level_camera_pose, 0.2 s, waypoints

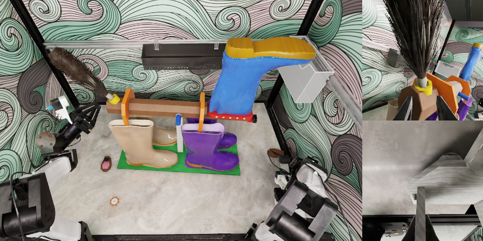R 385 834 251, -1 98 -20, 100 0 -2, 8. L -314 534 516, 67 -34 66, 56 -35 -75, 33. Camera 888, -1 77 64, 100 1 0
R596709313499598480600500498008 L421633379567466566556465425033

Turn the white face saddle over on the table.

R596699313499598480600500498000 L421633379567466566556465425034
